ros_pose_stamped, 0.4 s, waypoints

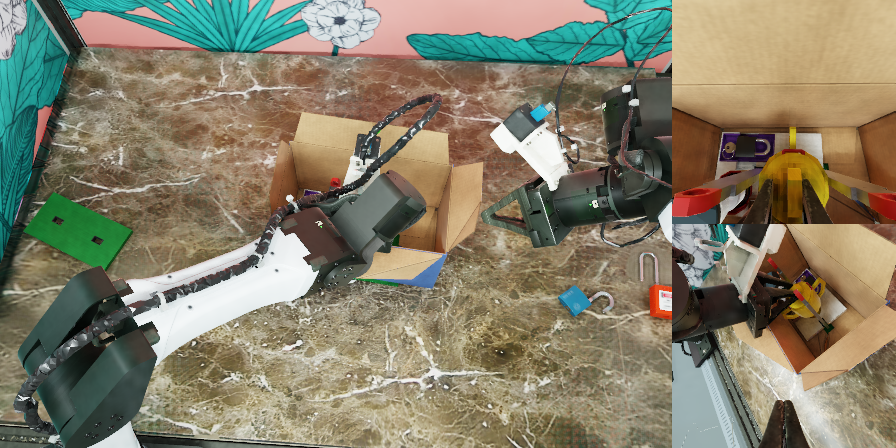R 301 -151 251, 11 72 -68, 65 -57 -50, 0. L 365 7 135, 69 -6 -72, -11 -99 -3, 20. Camera -3 3 873, 41 5 -91, 6 -100 -2
right_pose: {position: {x: 0.3015, y: -0.1507, z: 0.2509}, orientation: {x: -0.867, y: -0.299, z: -0.184, w: 0.354}}
right_gripper: {position: 0.0000}
left_pose: {position: {x: 0.3649, y: 0.0069, z: 0.1351}, orientation: {x: 0.925, y: -0.058, z: 0.375, w: 0.008}}
left_gripper: {position: 0.0200}

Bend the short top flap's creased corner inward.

right_pose: {position: {x: 0.3013, y: -0.1505, z: 0.2507}, orientation: {x: -0.867, y: -0.299, z: -0.183, w: 0.354}}
left_pose: {position: {x: 0.3239, y: 0.0227, z: 0.1761}, orientation: {x: 0.939, y: -0.077, z: 0.334, w: -0.023}}
